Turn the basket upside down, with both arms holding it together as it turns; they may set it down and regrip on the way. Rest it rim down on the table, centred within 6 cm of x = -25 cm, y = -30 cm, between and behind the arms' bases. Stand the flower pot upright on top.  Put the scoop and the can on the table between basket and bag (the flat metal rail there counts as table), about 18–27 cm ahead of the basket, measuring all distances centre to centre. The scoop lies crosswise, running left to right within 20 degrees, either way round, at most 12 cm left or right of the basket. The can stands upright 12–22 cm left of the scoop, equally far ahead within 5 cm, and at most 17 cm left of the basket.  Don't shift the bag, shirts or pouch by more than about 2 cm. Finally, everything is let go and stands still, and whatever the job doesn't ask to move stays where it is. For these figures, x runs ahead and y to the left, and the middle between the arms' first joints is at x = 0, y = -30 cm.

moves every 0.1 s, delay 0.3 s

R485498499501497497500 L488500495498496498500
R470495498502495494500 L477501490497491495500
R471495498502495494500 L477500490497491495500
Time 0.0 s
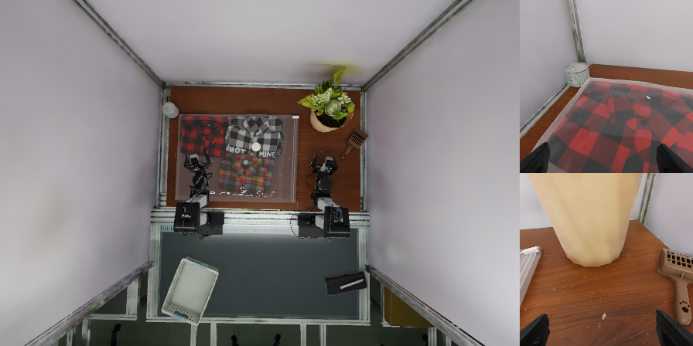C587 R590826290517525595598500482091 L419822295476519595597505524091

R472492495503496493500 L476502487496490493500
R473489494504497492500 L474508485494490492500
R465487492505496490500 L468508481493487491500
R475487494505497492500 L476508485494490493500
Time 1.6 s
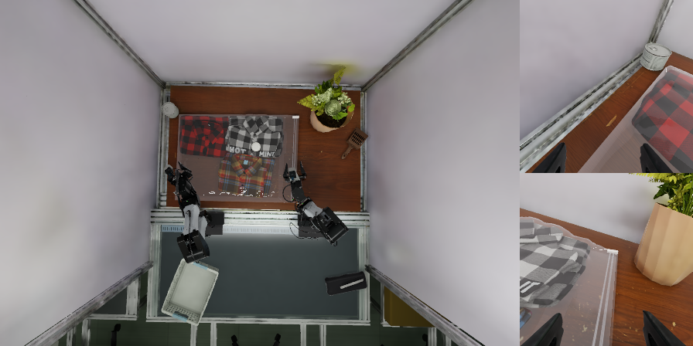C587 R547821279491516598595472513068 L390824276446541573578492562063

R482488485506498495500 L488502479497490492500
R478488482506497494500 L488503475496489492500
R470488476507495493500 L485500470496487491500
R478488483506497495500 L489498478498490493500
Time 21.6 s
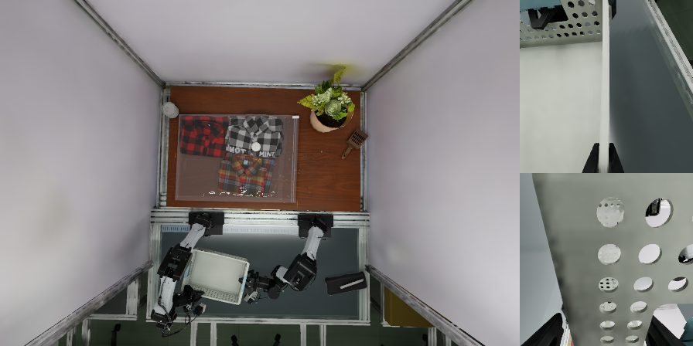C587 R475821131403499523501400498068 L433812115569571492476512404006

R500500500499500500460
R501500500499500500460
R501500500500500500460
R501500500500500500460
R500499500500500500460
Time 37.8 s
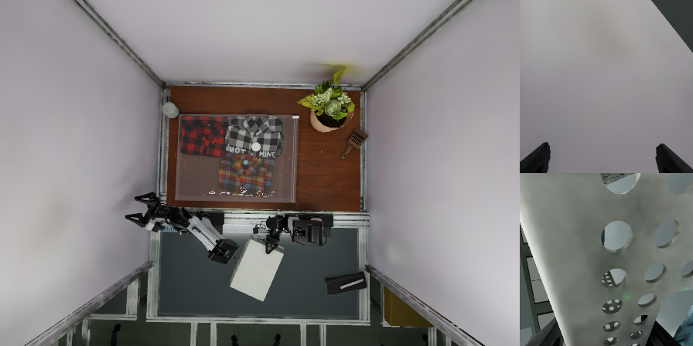C587 R513833161464519409505598519064 L375741228432429520556468577090

hold
hold
hold
R500501503 L497504513496503497500
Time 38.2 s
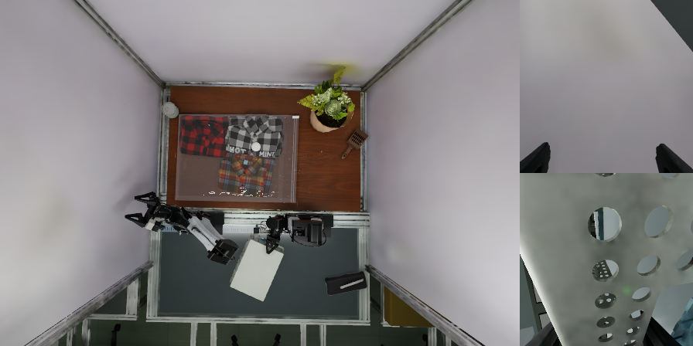C587 R514834161465519408506598518064 L375741229432430520555469577090

R501501506 L494509528492506495500
R502501508501500500500 L491514540489507492500
R504501509 L489521545486507490500
R506499510 L491523544485506490500
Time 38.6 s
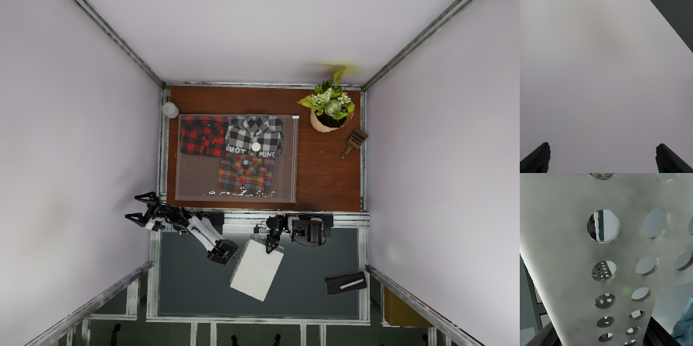C587 R513834161464519409507598518064 L375741230432430522556469577090

R506498510501497501500 L493522541485505490500
R506498510501497501500 L494522540485505491500
R506498510501497501500 L495523541485506490500
R507498510501497501500 L495525540485506490500
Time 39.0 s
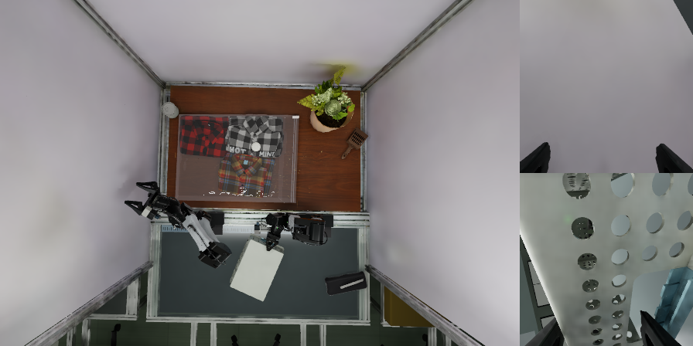C587 R514835165463520409509598518064 L373746244429440537562474574090

R508497510500497501500 L497526540484506490500
R508496510500497501500 L497527540484506491500
R509495508500497501500 L498527538485506491500
R508486507500498500500 L499528538485506491500
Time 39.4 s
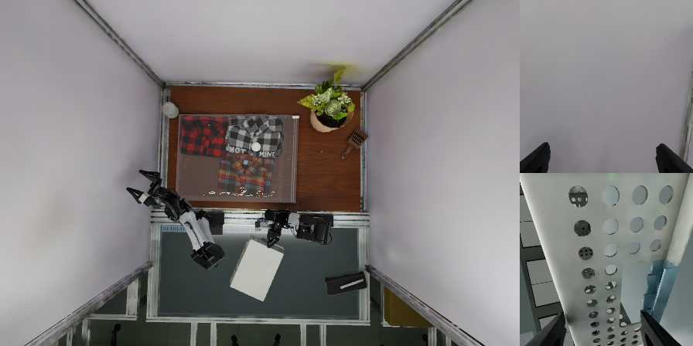C587 R515835169463521410508598520064 L372752258428453551565478573090

R507476507500499500500 L501527537485506491500
R506471507499500500500 L501525535486506491500
R507463504499502498492 L501526534486506491500
R511459501499503496492 L501527533486506490500
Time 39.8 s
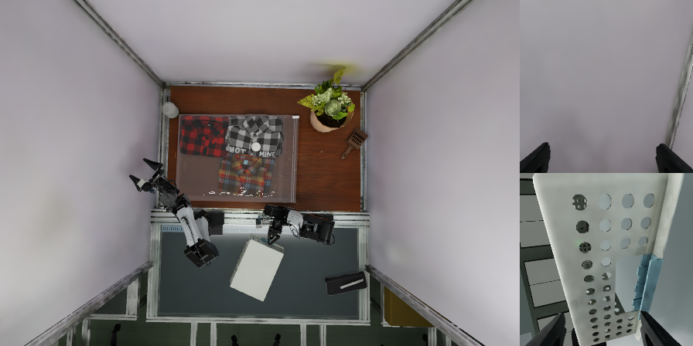C587 R516834172462523410508597521064 L372760272429470563569484570090

R511454500500504495495 L502528533486506490500
R508467501499504494500 L502521523490505492500
R510470501499506491500 L502522524490505492500
R515471500499508490500 L503523527490506491500
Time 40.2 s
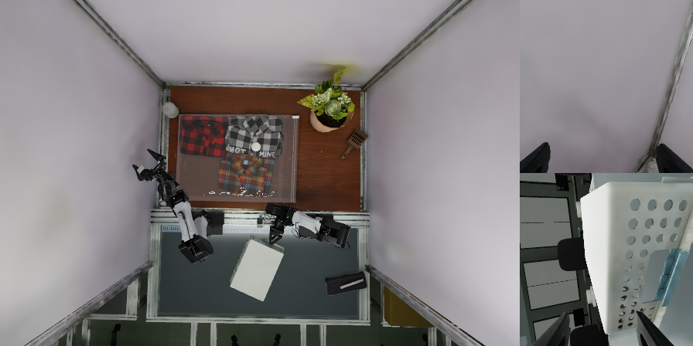C587 R517822174459522412505597522056 L372767283431486571572489568090

R517463499500509492500 L504525534489507491500
R520461500500511493500 L505528536487508490500
R522464500499513491500 L505530536486508490500
R522470501498514489500 L505528534487507490500
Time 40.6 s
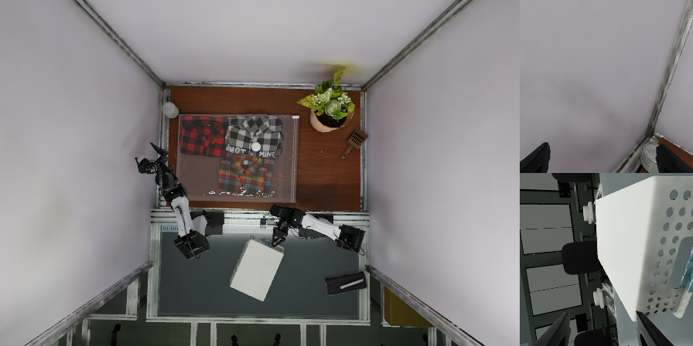C587 R520811174455523414507597522056 L372774291434500575575492566090

R524475503497516489500 L505529535486507490500
R524480505497518489500 L505531535485507490500
R524484506497519489500 L505531534486507490500
R520491509498519489500 L506533533485507490500
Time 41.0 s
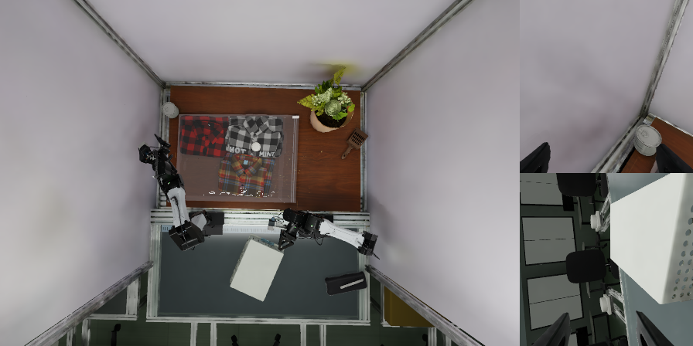C587 R527798174445523419508597522056 L373782303440517578578496562090

R515497513499519488500 L507535532485508490500
R511503515499519488500 L507535532485508491500
R508507518501518488500 L507537531485508491500
R505509521503517488500 L507539531484508491500
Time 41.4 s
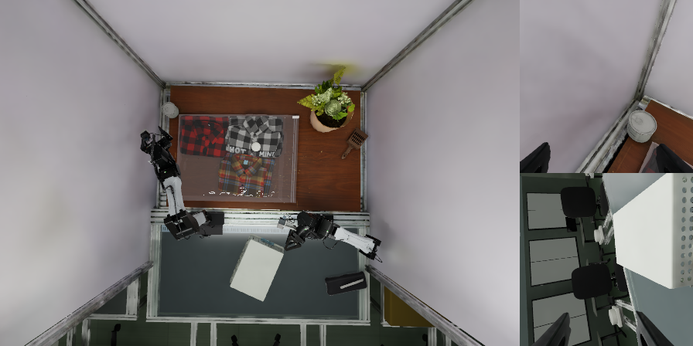C587 R533793175434523428514597518056 L374789313446531578582499558090

R503511523505516488500 L507540531484508492500
R503509515505510491500 L507530519488506494500
R503511518505508491500 L507532517488507494500
R501511524506508490500 L507534518488507494500
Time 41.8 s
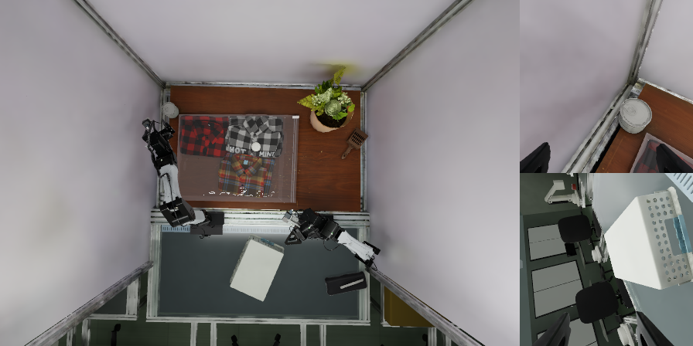C587 R534794183423531444530595512056 L375800326455549575586500551090

R499512532506510489500 L506537526487508493500
R502510521506505492500 L507534518489507494500
R505510522506504492500 L509538515488507494500
R507510527506504491500 L509539515488507493500
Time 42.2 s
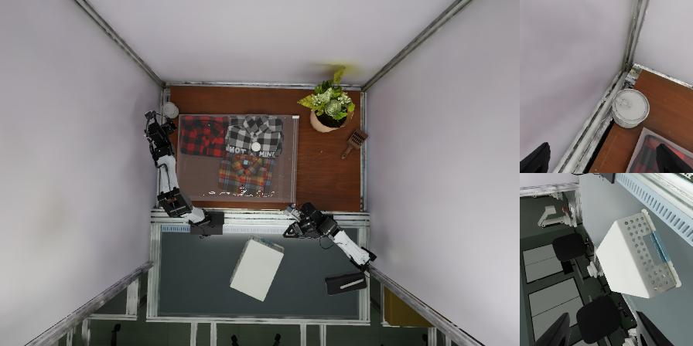C587 R533798190421539453540591509056 L375807332462558572589501546090

R506511536505506488500 L508542521487508493500
R507510525504503490500 L508537515489507494500
R511509523505501491500 L507537510490506495500
R515509526504501491500 L506534509492504495500
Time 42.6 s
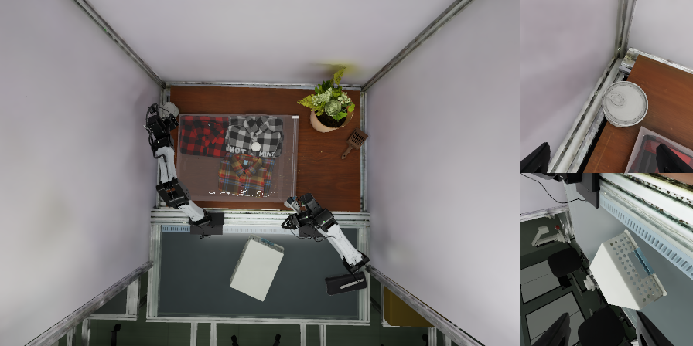C587 R532802202421548463551586504056 L377818340470568567592501539090

R517509534503503490500 L503532515493504496500
R514508524502500491500 L503528512495503496500
R518508520502500491500 L504522505496502497500
R522506521503501490500 L505514499497501497500
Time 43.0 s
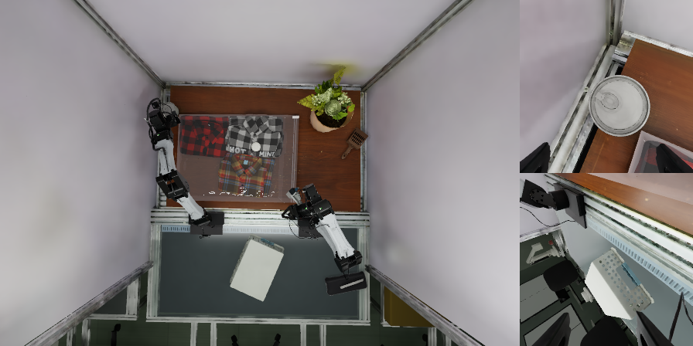C587 R533805211423555468558582501056 L377826344476575562594501535090

R525507528502503488500 L504507499
R521506519501501490500 L503507500
R523505517501501489500 L503506500
R527505518501502488500 L503506501
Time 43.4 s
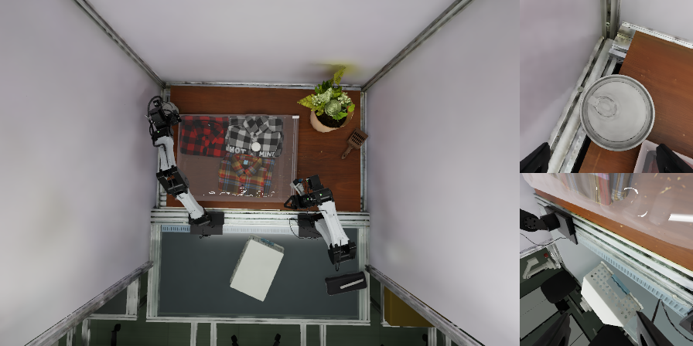C587 R538810225426562474566575495056 L378832347479578559594500533090

R532506524501504486500 L502506500
R526504516500502488500 L501505500
R527504515500502487500 L501505500
R529503517500503486500 L500503500
